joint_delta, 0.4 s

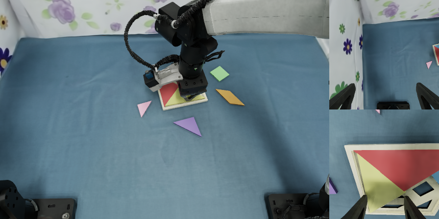R joints 40 124 91 -57 1 -61, 314 -48 23, 2 0 -100, 98 19 2, 55. L joints 12 78 99 -85 6 12, 277 351 316, 46 -1 -89, -2 -100 0, 94. Camera -5 31 497, 47 -3 -88, -2 -100 3

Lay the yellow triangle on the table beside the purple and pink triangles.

R494505516490495493501
